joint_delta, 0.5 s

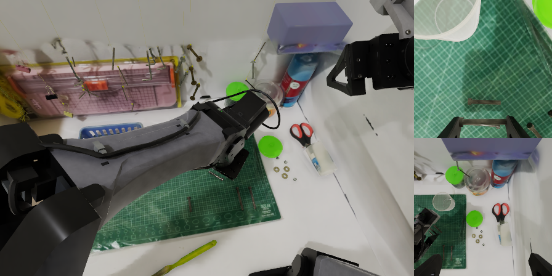R joints -25 76 96 -79 -13 -22, 279 -317 309, 55 0 -84, 0 -100 0, 92. L joints -53 116 85 -42 -4 -14, 278 -121 48, 24 -18 -95, -63 -78 -1, 48. Camera 50 -14 558, 50 -14 -85, -16 -98 6

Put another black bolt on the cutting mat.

R500500500500500500501 L495483465520520565489
